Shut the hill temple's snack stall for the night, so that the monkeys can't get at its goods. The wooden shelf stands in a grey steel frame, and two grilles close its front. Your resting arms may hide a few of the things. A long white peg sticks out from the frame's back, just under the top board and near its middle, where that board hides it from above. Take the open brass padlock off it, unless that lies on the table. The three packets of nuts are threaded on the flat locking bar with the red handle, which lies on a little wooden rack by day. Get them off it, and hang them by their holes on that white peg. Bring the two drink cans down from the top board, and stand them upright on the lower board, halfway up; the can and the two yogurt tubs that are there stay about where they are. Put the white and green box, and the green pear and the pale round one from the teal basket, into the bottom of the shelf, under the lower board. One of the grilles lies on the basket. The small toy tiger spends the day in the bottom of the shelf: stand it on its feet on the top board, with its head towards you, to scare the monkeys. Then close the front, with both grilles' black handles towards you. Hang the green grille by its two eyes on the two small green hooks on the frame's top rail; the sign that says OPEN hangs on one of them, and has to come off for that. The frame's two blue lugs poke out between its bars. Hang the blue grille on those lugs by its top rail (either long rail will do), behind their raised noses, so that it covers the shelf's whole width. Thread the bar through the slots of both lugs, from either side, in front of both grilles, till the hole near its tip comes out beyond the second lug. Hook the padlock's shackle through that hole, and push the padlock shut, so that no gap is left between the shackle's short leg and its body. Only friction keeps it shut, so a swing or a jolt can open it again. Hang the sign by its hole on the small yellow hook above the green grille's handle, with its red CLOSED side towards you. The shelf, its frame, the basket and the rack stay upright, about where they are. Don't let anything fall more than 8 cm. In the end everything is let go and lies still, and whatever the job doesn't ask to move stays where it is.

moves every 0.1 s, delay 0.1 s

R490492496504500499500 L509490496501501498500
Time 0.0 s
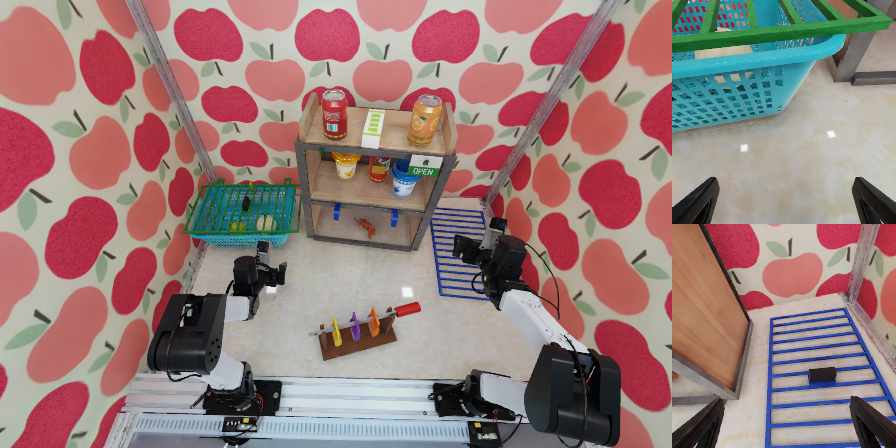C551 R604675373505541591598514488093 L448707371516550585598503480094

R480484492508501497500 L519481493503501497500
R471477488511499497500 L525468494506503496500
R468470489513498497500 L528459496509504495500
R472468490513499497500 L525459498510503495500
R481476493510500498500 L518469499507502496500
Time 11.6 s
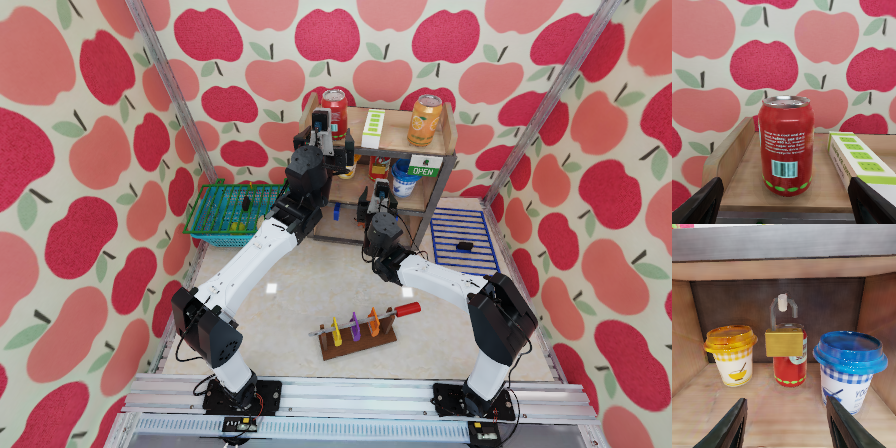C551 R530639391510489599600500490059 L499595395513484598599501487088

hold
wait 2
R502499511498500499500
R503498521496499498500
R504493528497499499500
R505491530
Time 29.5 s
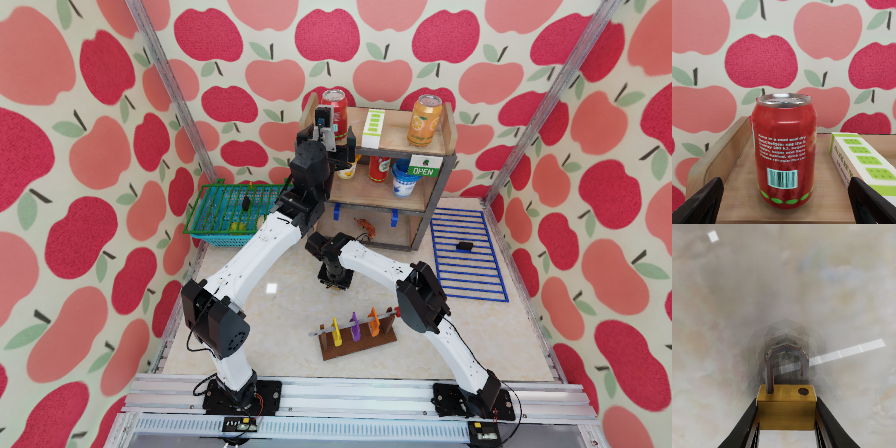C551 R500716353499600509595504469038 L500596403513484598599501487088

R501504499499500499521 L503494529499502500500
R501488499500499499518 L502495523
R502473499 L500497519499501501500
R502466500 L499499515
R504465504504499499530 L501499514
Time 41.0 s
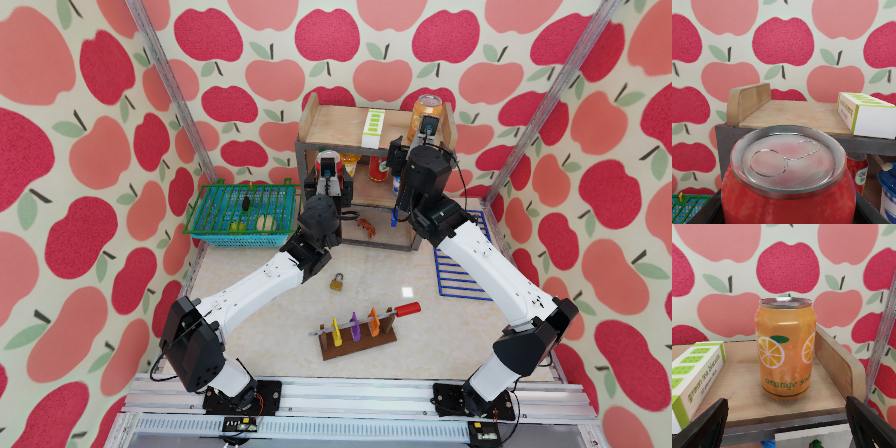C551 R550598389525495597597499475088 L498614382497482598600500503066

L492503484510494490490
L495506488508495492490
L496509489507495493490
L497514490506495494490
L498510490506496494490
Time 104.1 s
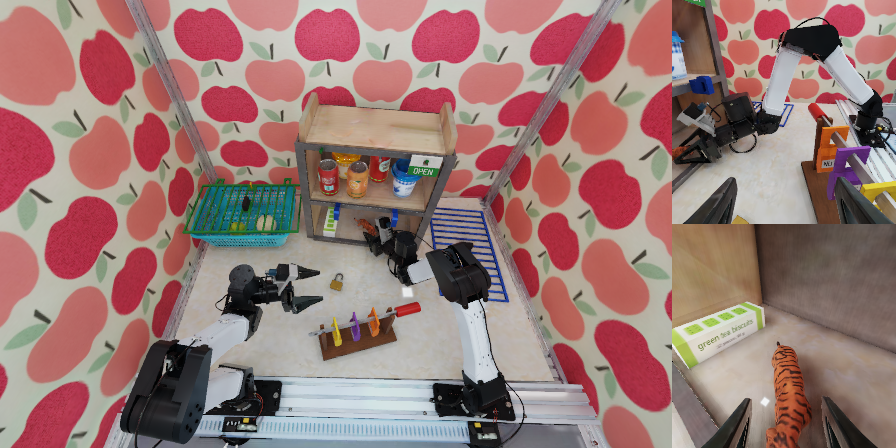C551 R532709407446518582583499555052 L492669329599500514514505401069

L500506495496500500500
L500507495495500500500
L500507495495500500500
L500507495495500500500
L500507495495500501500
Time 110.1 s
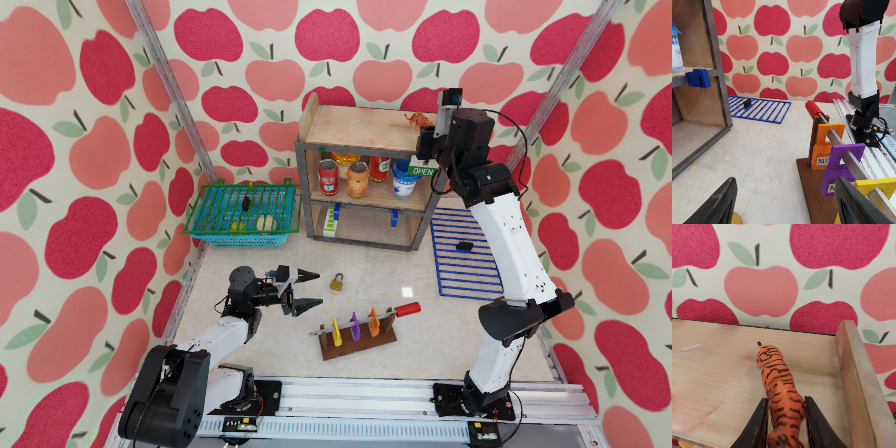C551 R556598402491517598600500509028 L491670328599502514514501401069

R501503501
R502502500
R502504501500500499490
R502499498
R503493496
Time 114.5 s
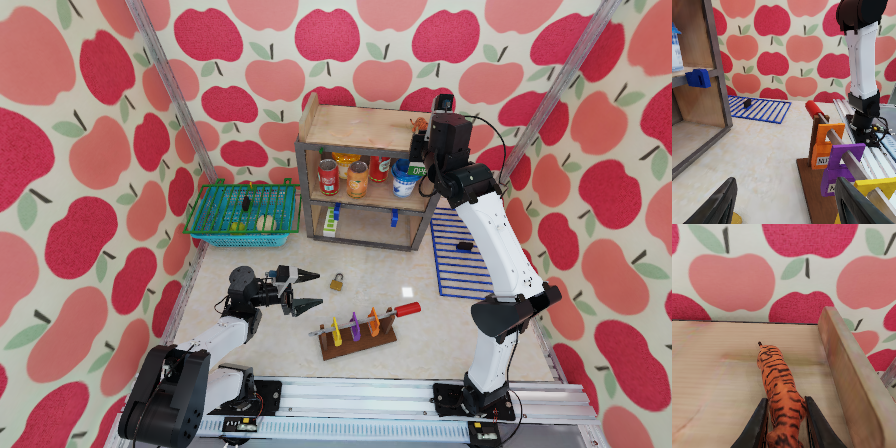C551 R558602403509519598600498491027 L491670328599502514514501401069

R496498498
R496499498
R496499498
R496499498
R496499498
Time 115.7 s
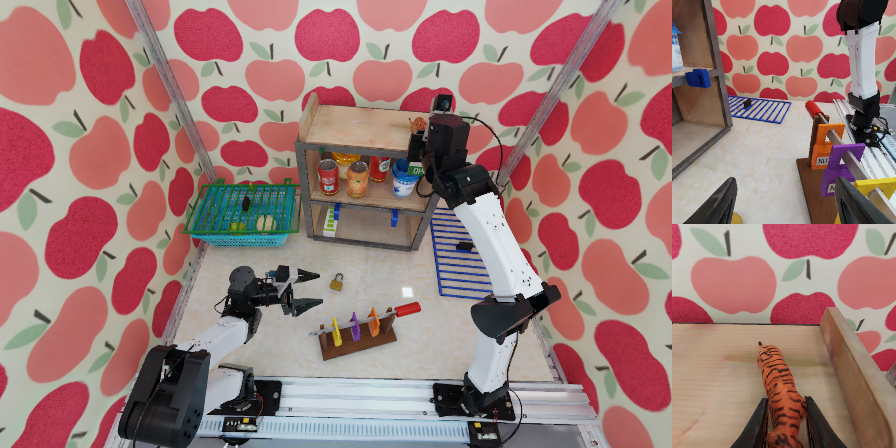C551 R556602403509518598600499491027 L491670328599502514514501401069

hold
hold
R500501500499501499490
R500503500
R500503500498500499521
R500503501498500499521
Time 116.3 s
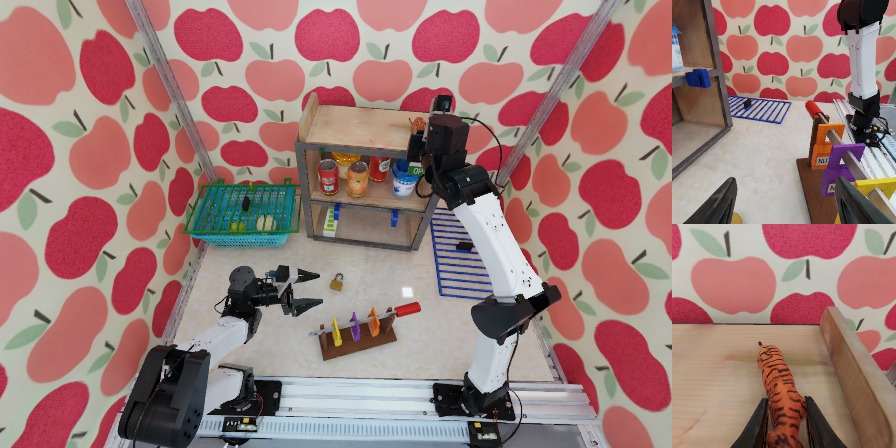C551 R556602403509518598600499491028 L491670328599502514514501401069

R500503501498500499519
hold
R500502502
R500502502
R500502491
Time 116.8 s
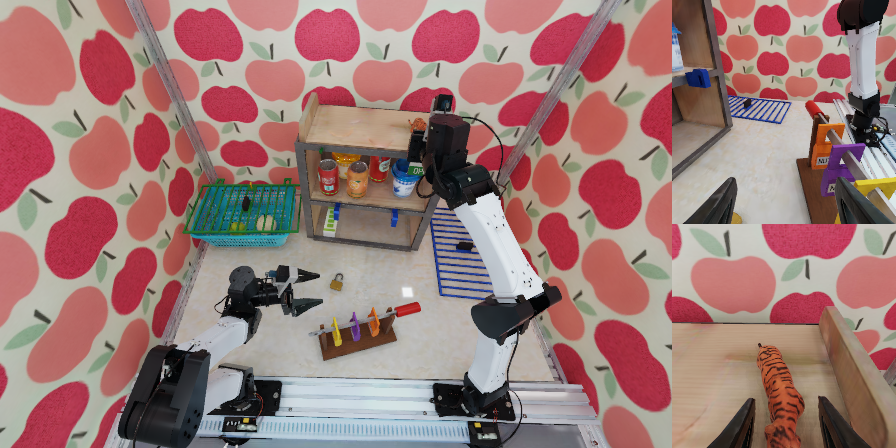C551 R557601402509518598600499491047 L491670328599502514514501401069

R500503481498502499500
R499503468497502498500
R500495459498501498500
R499492456498499498500
R499494458498498498500
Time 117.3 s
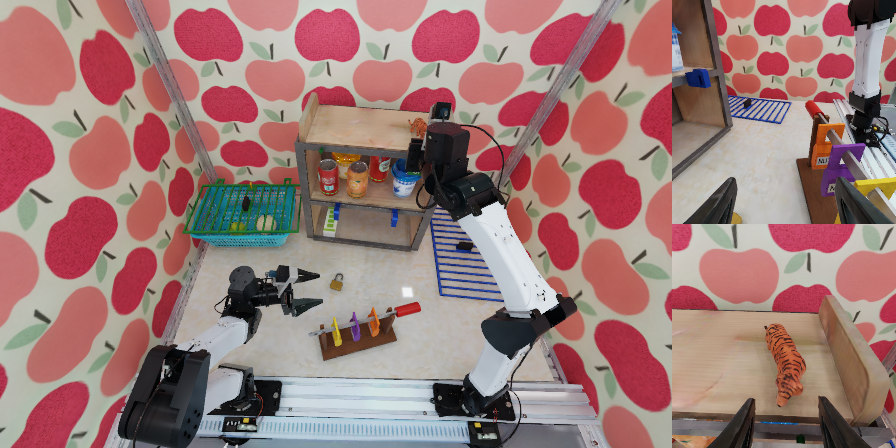C551 R555601393509521597600497491047 L491670328599502514514501401069

R493504465495493495508
R489515471492488492508
R492526478489485488500
R495533481488483486500
R494537480487480485500
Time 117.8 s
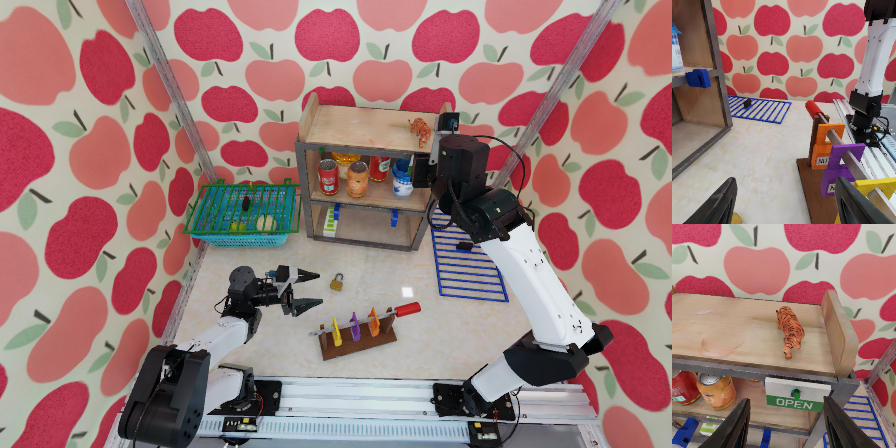C551 R553601378500524597600493502055 L491670328599502514514501401069

R492537477487477484500
R492536476487476484500
R492536474487475485500
R491538473487475485500
R491540472487475485500
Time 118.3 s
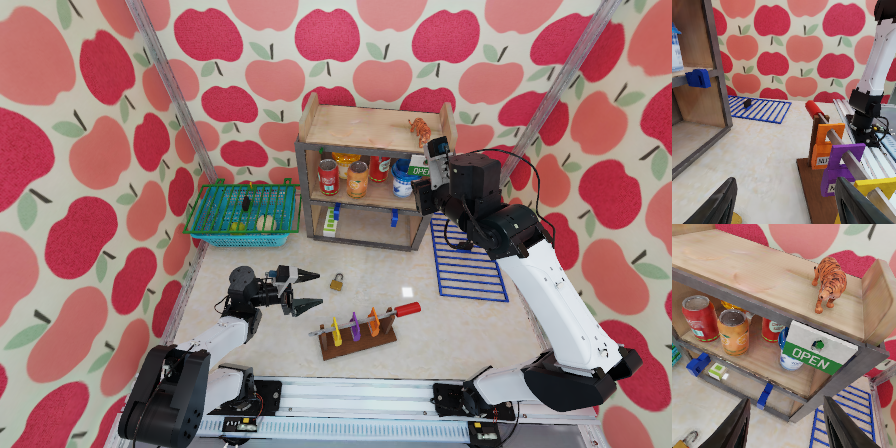C551 R551612369482539590594480528055 L491670328599502514514501401069

R491541471487475485500
R492541470487474485500
R493541470488474485500
R494541469488474485500
R494541469488474486500
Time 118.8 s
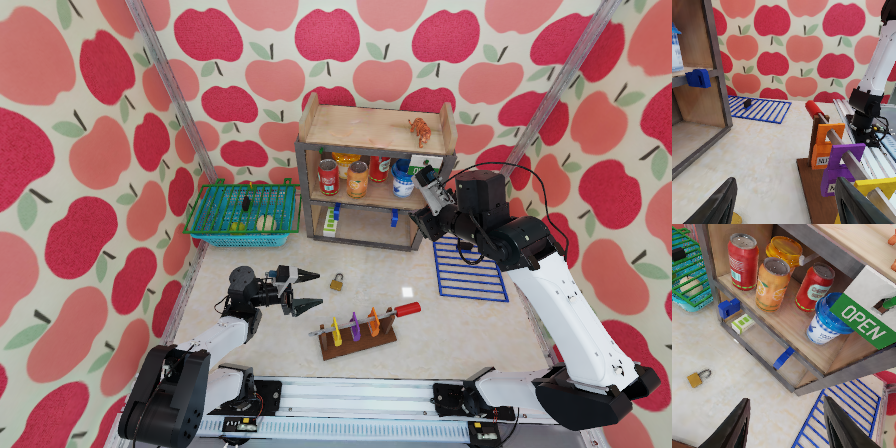C551 R550624358466555576579472555055 L491670328599502514514501401069

R495540468488474486500
R496541468487474487500
R496541467487474487500
R496541466487474487500
R497541465487473488500
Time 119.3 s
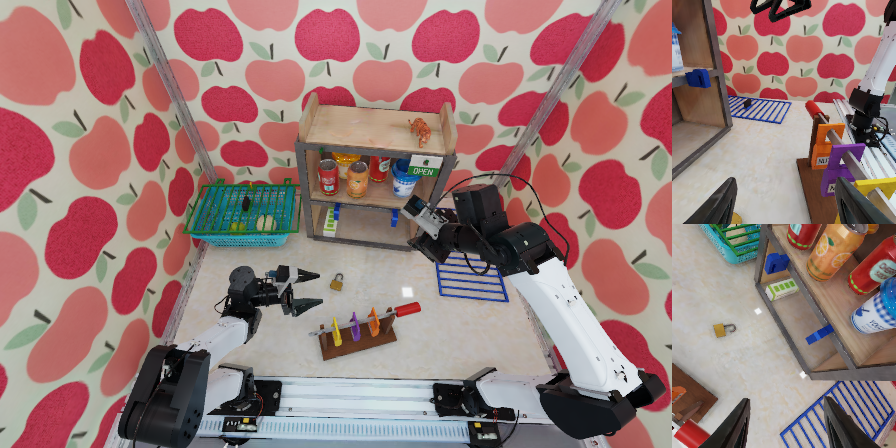C551 R548638347457572555553471580055 L491670328599502514514501401069

R497541465487473488500
R496542464486472489500
R495542464486472489500
R495543464485472489500
R497542465485473488500
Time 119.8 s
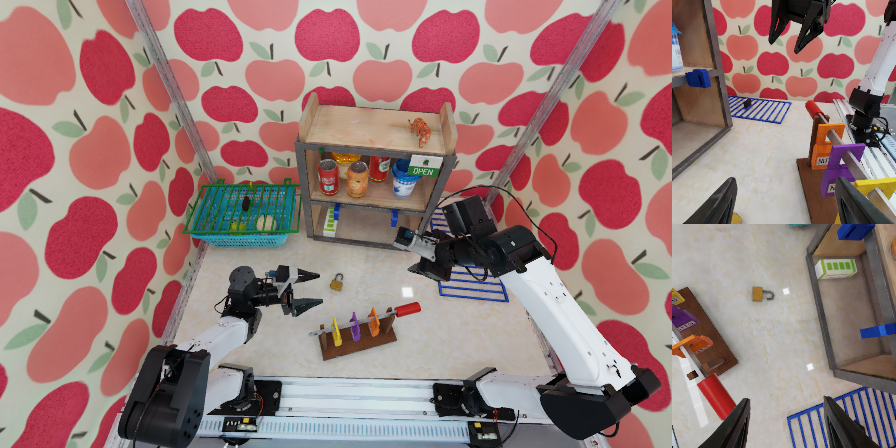C551 R548650338456582535527475593055 L491670328599502514514501401069

R498542465484473488500
R499541465484474488500
R501538467484476490500
R501531472486480492500
R501526475487483493500
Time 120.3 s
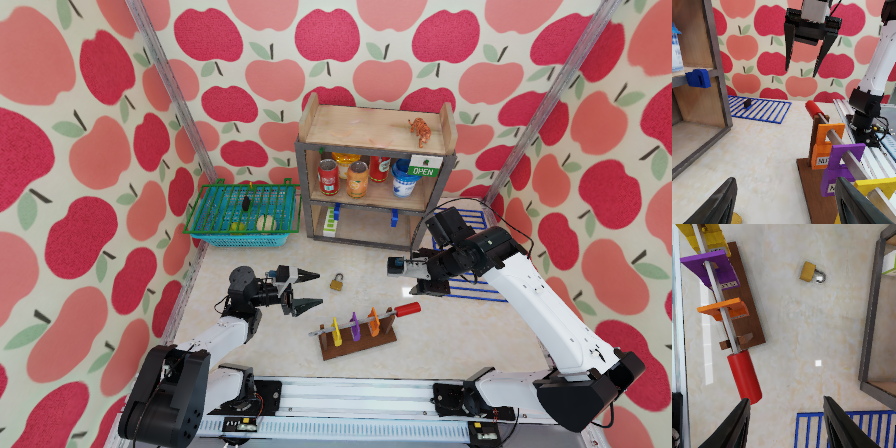C551 R548662329461591513498485599055 L491670328599502514514501401069

R500523477488485495500
R500521478488487495500
R501520479488489496500
R500518480489490496500
R501516482489492497500
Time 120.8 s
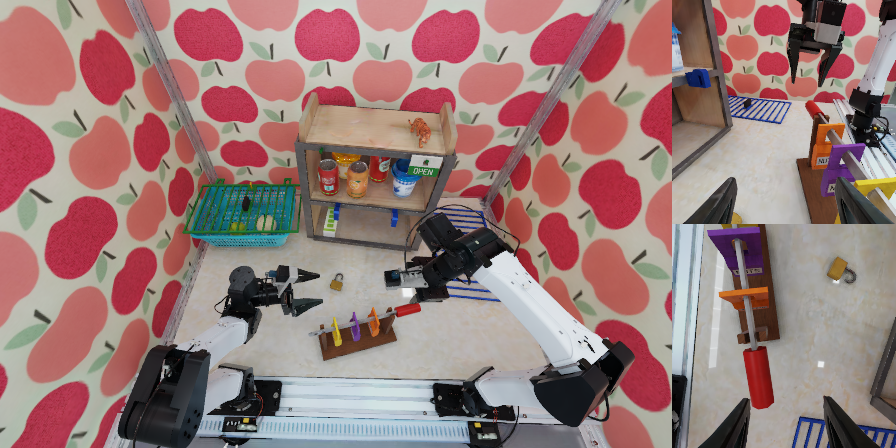C551 R547667325466594504483490598055 L491670328599502514514501401069

R500515483490493497500
R500515483490493497500
R500516482490493497500
R500514484491494497500
R501512486491495497500
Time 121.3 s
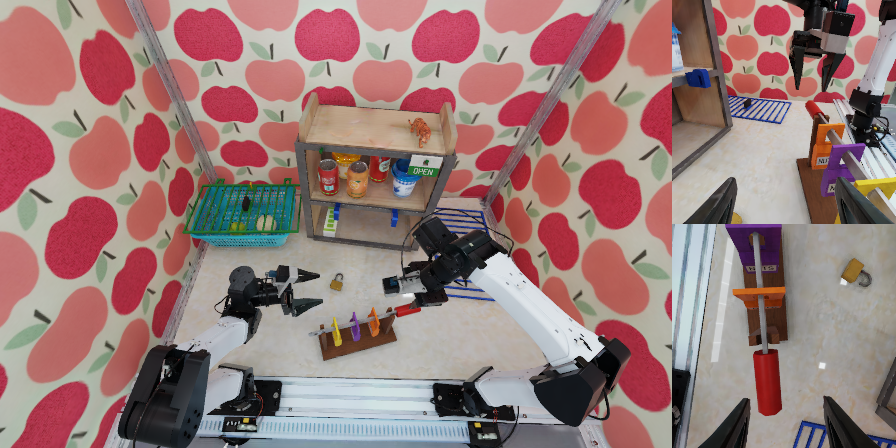C551 R547669323467594500478492597055 L491670328599502514514501401069

R501510488492496498500
R502509489492497498500
R502509489492497498500
R502509489492497498500
R502509489492497498500
R502509489492497498500
R502509489492497498500
R502508490492498498500
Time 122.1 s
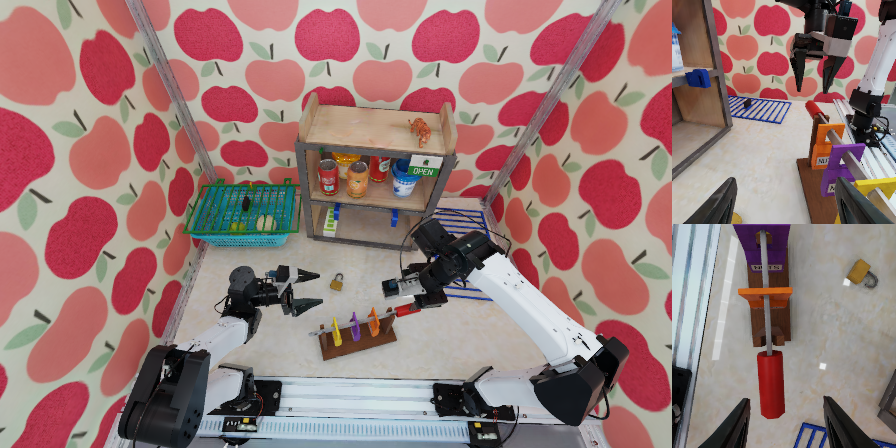C551 R547670322468595498476494597055 L491670328599502514514501401069

R501505492494499499500
R500502494496499500500
R500500496
R500500496
R500500497
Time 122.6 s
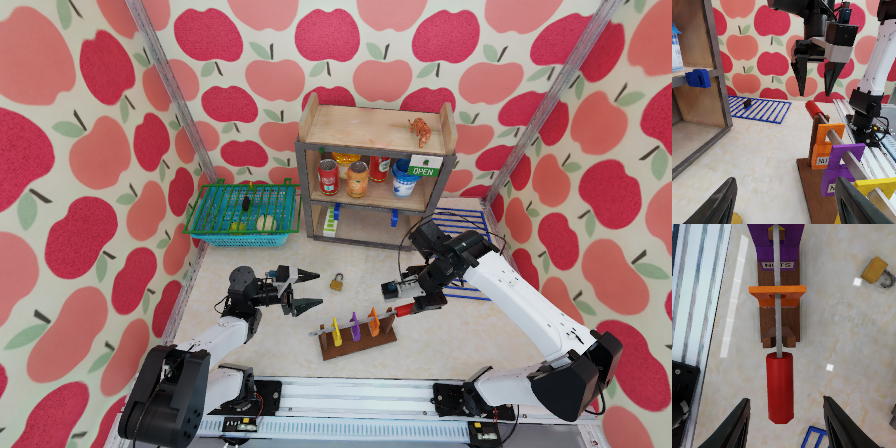C551 R547672320469595494474498597055 L491670328599502514514501401069

R500500497
R500500498
R500500498
R500500498
R500500498
R500500498
R500500498
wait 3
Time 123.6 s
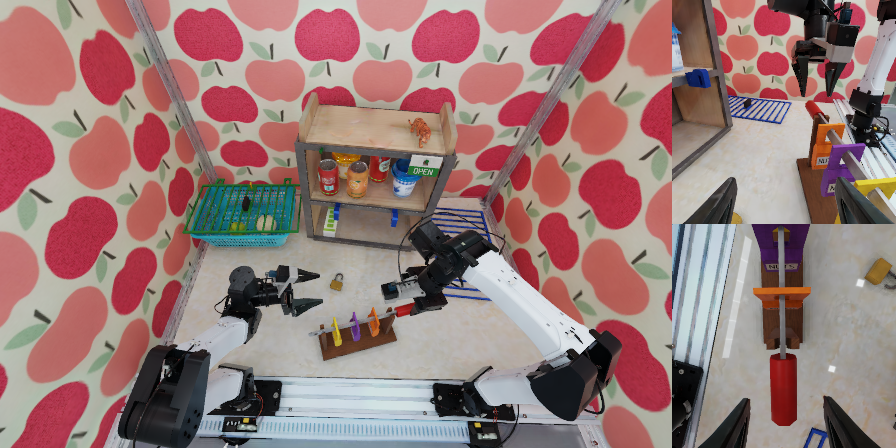C551 R547672320469595492474500597055 L491670328599502514514501401069

hold
R497505505503501502500
R495510510507501504500
R495518510506501504500
R495518509506500504500
R495514509506500503500
R495507508506500503500
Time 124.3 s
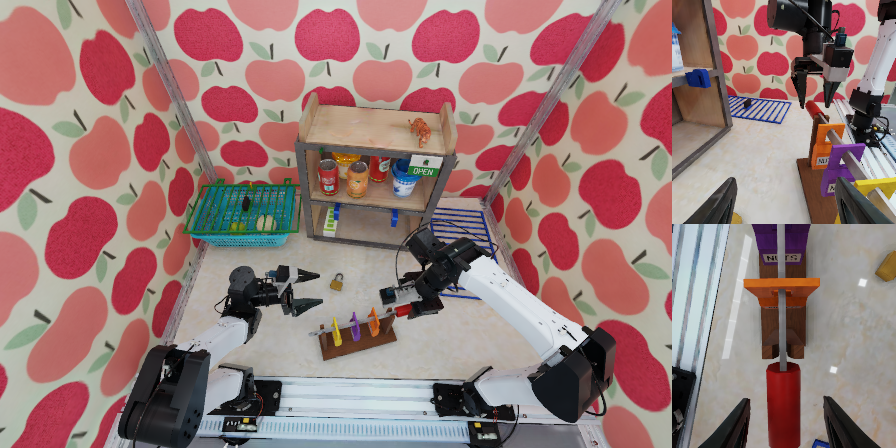C551 R547681320469595491474501597055 L491670328599502514514501401069

R497504506505500503500
R499504503503500502500
R501504500
R501503499502500501500
R500503499
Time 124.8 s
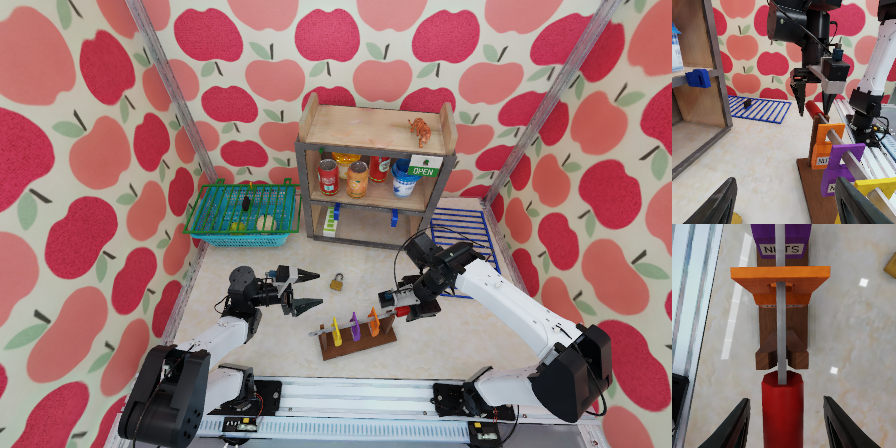C551 R547684320469595491474501596055 L491670328599502514514501401069

R500503500502500501500
R501503500
hold
R499499502
R498496503503500502500
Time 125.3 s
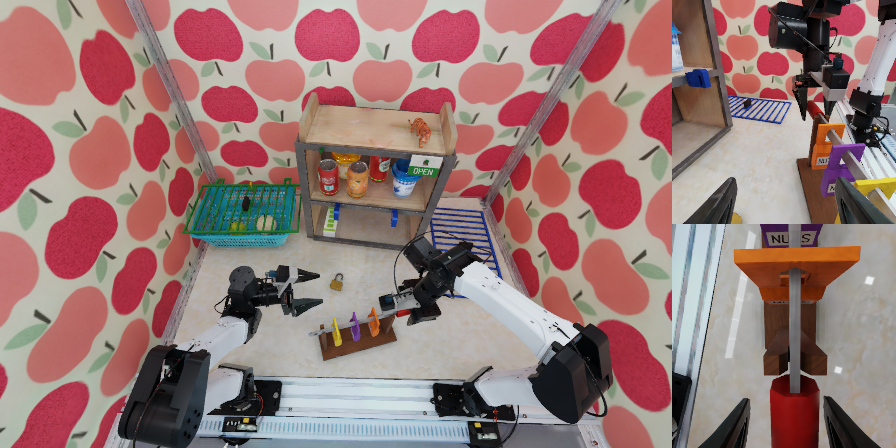C551 R548687318470595489474503596055 L491670328599502514514501401069

R498496503503500502500
R499496503503500502500
R499496503503500502500
R499496502503500502500
R499496502503500501500
R499496503503500501500
R499496503503500501500
R499496503503500501500
R499496503503500501500
R499496503503500501500
R499496503503501502500
R499496503503501501500
R499496503503501501500
R499496503503500501500
R500496503503501501500
R500496503503501501500
R500496503503501501500
R500496503503501501500
R500496503503501501500
R500497503
R500498502
hold
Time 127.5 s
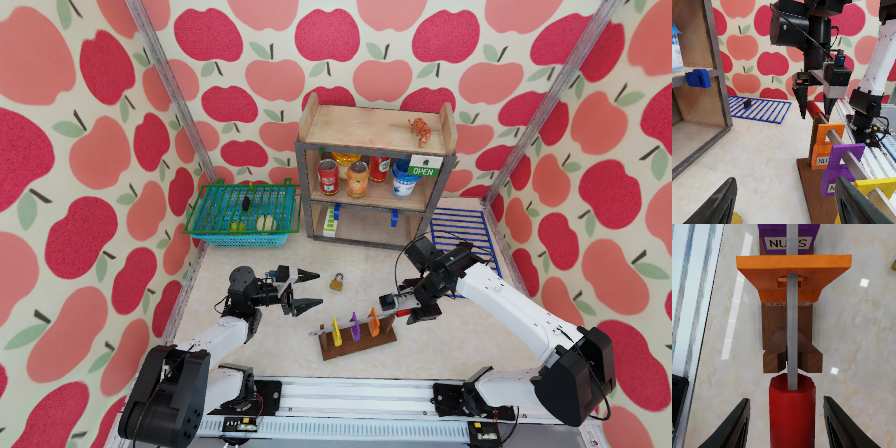C551 R547686319469595491474500596055 L491670328599502514514501401069

hold
hold
R500500502501500500460
R500500502501500500460
R500488500500500500464
R500477497498500500474
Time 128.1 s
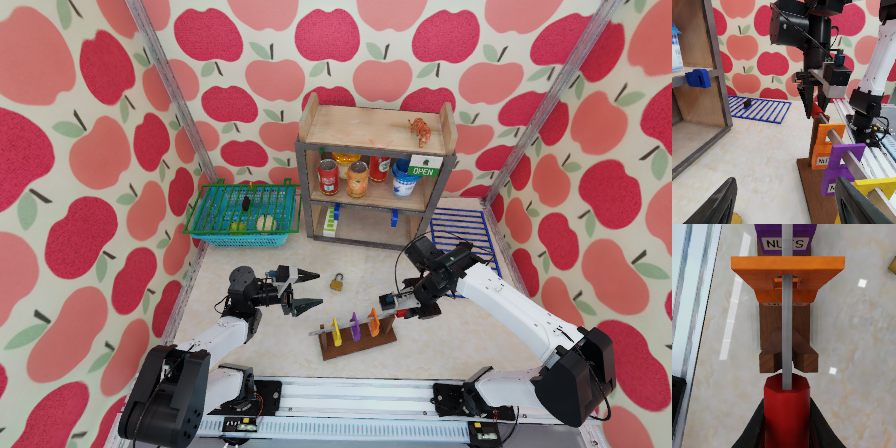C551 R547686319469595492474500596027 L491670328599502514514501401069

R501471499499499501474
R501471500499498503474
R509484498498498502490
R516493496497498502490
R523496497497498502490
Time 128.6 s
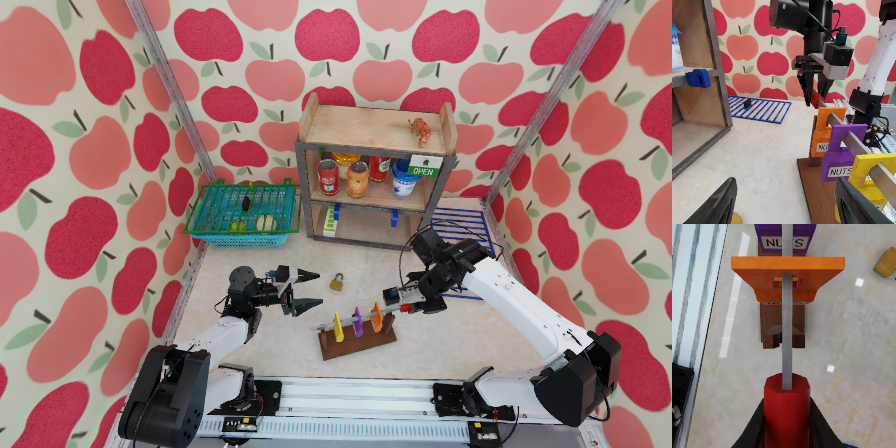C551 R551679320470595492474500597027 L491670328599502514514501401069

R527497498497498503490
R529497498497498503490
R529498498497497503490
R527497498498497504490
R525496498498497504490
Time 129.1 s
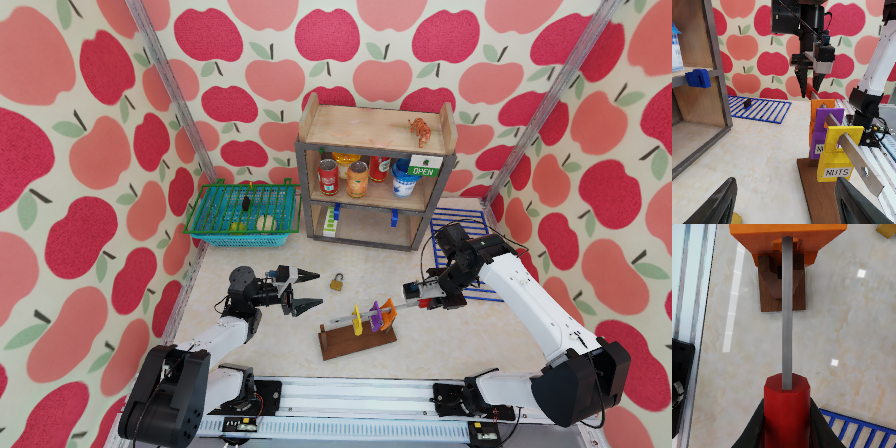C551 R563678323470595493478500598027 L491670328599502514514501401069

R524496499498497504490
R523495501499496503490
R523495501499496503490
R524495501498496502490
R525496501498497502490
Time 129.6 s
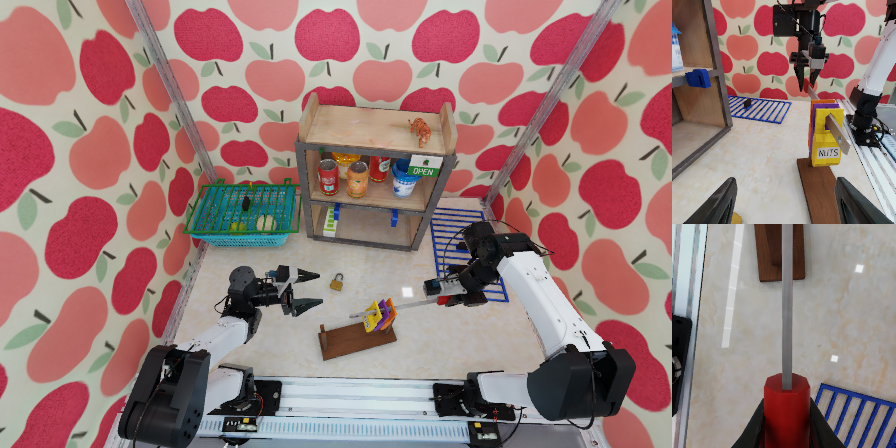C551 R576678325470595495480499598027 L491670328599502514514501401069

R525497501498498502490
R525497500497499502490
R524497501497500502490
R514496500497499502490
R505497498497498501490
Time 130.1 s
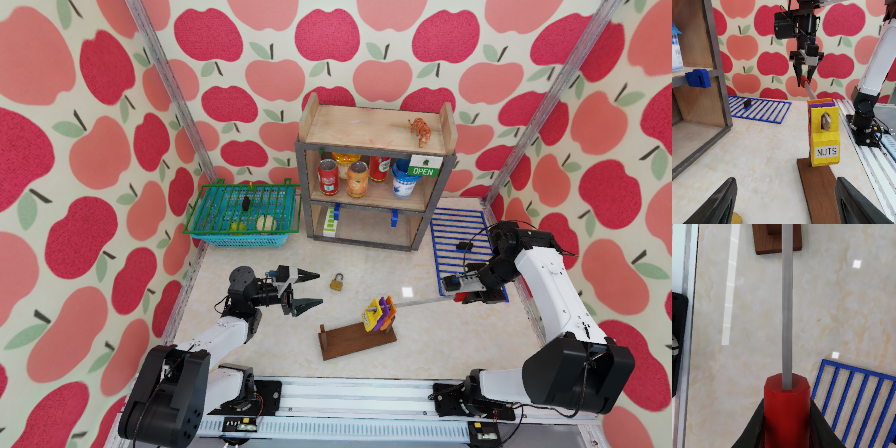C551 R587678327469595496483499599027 L491670328599502514514501401069

R499496496497497502490
R498496495497498502490
R486492497498500503490
R473488498499502505490
R465489506499503507490
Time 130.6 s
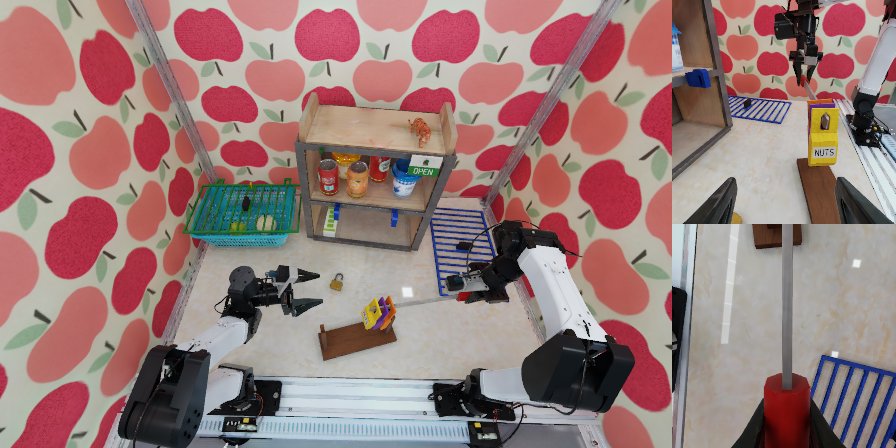C551 R587678327469595496482499598027 L491670328599502514514501401069

R462490513499504508490
R461490521499505510490
R461492524498505510490
R469494519497505509490
R472494516497505509490
